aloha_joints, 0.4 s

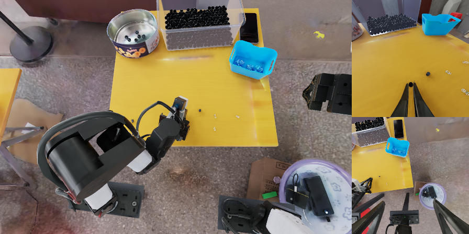R joints -14 77 98 -86 -6 -10, 267 -279 317, 45 -1 -89, -3 -100 -1, 92. L joints -41 108 18 61 -17 -11, 311 25 28, 83 -33 -45, -35 -93 3, 7. Camera 55 -5 713, 32 8 -94, 12 -99 -4
[-0.717, 1.888, 0.316, 1.067, -0.295, -0.195, 0.08, -0.248, 1.345, 1.716, -1.495, -0.096, -0.182, 1.00]

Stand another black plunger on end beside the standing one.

[-0.717, 1.953, 0.369, 1.065, -0.313, -0.180, 0.02, -0.248, 1.345, 1.716, -1.495, -0.096, -0.182, 1.00]
